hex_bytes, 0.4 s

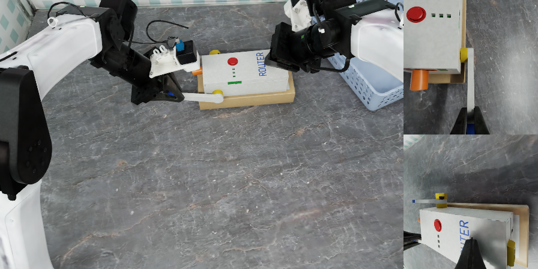R 82 612 491, -52 77 36, 83 56 1, 0. L -108 633 433, 59 80 -2, 4 -5 -100, 9. Camera 713, -8 88 47, 100 9 0

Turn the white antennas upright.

7FC8017FE800800800FFF90980D7FD7FB7437F2EF1
